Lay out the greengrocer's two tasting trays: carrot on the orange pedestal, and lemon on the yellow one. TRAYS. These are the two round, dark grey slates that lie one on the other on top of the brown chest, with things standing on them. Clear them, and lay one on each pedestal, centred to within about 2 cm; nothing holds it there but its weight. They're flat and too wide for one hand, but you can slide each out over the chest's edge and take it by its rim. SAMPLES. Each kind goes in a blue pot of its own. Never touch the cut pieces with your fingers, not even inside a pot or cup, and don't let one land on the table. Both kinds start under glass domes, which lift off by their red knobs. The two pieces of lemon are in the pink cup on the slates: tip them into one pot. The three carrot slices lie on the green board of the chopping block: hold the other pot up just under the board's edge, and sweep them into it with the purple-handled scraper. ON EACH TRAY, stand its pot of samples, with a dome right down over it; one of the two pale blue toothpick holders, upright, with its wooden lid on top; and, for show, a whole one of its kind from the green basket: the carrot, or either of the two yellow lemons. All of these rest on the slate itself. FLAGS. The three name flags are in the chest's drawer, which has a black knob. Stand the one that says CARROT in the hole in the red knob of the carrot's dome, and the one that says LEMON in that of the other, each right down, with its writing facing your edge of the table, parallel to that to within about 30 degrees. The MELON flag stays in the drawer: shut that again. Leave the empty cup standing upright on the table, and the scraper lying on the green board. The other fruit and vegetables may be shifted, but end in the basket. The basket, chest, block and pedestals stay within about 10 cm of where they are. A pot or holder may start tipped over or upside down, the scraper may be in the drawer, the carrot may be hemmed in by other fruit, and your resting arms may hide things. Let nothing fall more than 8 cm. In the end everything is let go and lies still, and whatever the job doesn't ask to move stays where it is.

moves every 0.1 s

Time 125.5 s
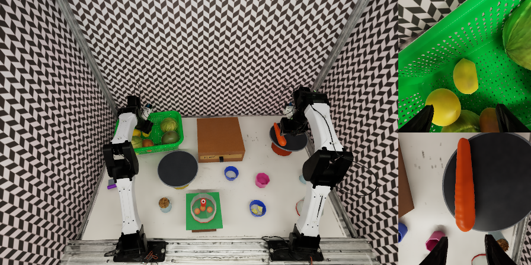C551 R601678388503599517600497500044 L423697420490588546591527469074

hold
hold
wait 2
L500514505500500500493
L499528511500499500493
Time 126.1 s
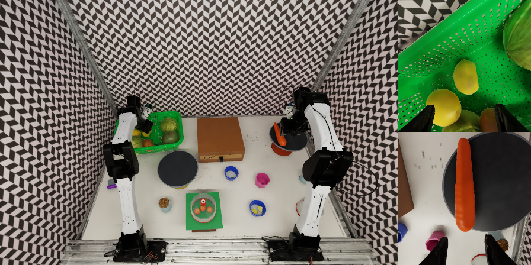C551 R601678388503599517600497500044 L423698421490588546591527469069

L499532513
L498538517
L497536521
L497524521503500501500
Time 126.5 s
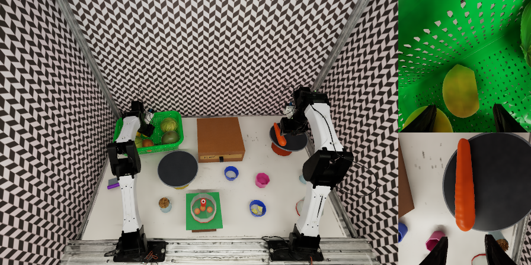C551 R601678388503598517600497500044 L422711425490589544591525469068

L497518519503500501500
L497516516503500501500
L497509512503500501500
L498506507
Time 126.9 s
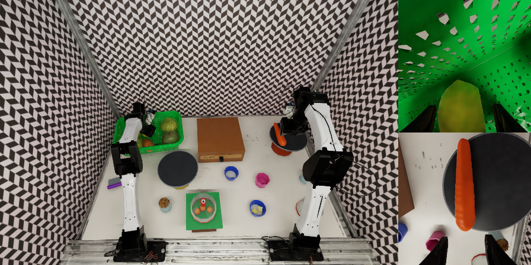C551 R601678388503598517600497500044 L422716428490589545591526469068

L498502504
L498500504
L498500504
L498501503501499501489
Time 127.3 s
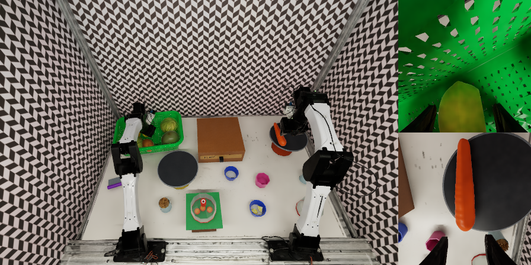C551 R601678388503598517600497500044 L422716429490588545591526469065

L498501503501499501489
L498501502501500501494
hold
hold
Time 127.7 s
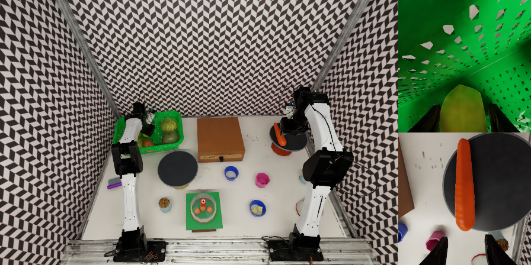C551 R601678388503598517600497500044 L422716430490588547591527469057

L500501498
L500502498499500500460
L500502497499500500460
L500502497499500500460
